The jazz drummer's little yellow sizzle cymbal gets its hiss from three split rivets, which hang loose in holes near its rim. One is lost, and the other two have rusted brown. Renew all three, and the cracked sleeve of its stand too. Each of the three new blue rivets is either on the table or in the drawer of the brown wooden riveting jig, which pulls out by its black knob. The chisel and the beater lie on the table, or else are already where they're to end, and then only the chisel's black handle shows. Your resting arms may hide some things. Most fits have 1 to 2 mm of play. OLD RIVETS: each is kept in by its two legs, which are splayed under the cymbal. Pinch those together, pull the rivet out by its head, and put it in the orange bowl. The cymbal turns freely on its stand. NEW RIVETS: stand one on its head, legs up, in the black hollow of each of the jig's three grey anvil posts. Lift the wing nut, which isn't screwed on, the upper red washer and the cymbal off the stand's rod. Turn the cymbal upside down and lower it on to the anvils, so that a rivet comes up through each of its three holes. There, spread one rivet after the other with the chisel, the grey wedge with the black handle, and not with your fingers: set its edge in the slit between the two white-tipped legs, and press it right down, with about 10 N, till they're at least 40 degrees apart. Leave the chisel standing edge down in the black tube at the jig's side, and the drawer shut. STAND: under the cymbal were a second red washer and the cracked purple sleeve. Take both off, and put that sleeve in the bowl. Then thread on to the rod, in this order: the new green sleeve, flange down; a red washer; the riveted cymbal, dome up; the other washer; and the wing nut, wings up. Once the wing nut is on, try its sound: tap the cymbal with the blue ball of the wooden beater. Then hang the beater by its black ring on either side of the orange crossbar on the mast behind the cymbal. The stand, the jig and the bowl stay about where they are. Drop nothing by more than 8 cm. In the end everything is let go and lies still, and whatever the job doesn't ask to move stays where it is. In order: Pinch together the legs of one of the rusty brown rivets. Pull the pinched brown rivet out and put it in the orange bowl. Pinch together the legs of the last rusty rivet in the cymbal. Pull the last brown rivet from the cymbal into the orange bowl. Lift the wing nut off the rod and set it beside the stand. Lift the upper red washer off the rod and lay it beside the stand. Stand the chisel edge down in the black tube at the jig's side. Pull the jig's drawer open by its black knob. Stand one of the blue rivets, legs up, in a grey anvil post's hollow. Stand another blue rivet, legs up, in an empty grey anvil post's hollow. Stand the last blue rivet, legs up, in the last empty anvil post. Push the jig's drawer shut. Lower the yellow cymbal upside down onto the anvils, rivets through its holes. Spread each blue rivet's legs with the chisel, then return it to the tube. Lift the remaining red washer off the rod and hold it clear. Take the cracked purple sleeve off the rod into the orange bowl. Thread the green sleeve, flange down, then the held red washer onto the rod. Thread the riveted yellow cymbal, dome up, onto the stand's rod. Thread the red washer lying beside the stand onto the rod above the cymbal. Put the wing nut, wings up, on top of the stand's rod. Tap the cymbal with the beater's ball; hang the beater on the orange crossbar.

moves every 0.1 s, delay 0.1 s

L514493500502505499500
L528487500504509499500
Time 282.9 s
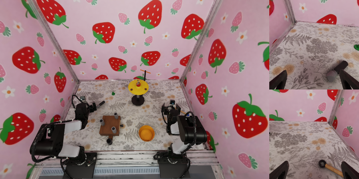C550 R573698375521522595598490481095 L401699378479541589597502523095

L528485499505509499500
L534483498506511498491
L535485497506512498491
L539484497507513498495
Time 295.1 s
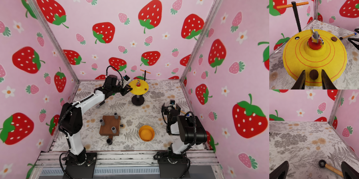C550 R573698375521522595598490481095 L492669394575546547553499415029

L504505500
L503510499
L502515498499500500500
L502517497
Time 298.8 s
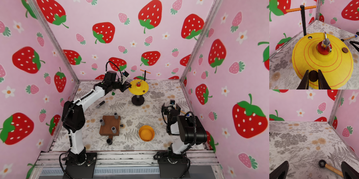C550 R573698375521522595598490481095 L491666400575548545554495416017

L498492502
L499496500
hold
hold
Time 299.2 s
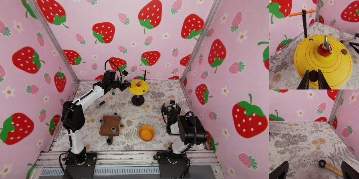C550 R573698375521522595598490481095 L490664400576546545553495416017

hold
L506497486499500502500
L512496472498499503500
L513494468498499504500
L516495459498498504500
L514497459498496505500
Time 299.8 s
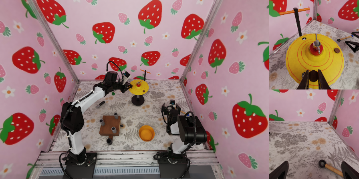C550 R573698375521522595598490481095 L495662392576548543552496415017

L511505458496494506500
L507506471496494505500
L506509472496494506500
L506512470496493506500
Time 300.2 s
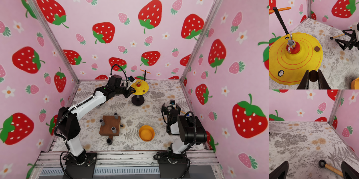C550 R573698375521522595598490481095 L501662380574552543552496415017

L507515462496493507500
L506511469497495505500
L506510471497494505500
L505513472497493505500
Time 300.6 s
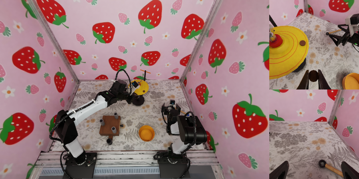C550 R573698375521522595598490481095 L505665369571557541553496415017

L506519466497493507500
L505516471497494505500
L505516472498494505500
L504517473498493505500
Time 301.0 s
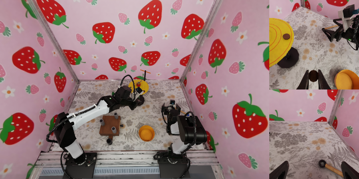C550 R573698375521522595598490481095 L509669359567562541555496416017

L505520468498493506500
L504515475498494504500
L503517475498494504500
L502520476499493505500
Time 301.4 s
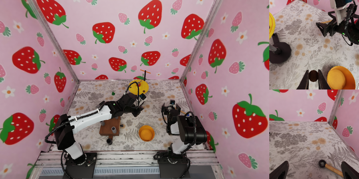C550 R573698375521522595598490481095 L513674350564566540556496417017

L504525471499492505500
L504519476499494504500
L504520478499494504500
L504523480499493504500
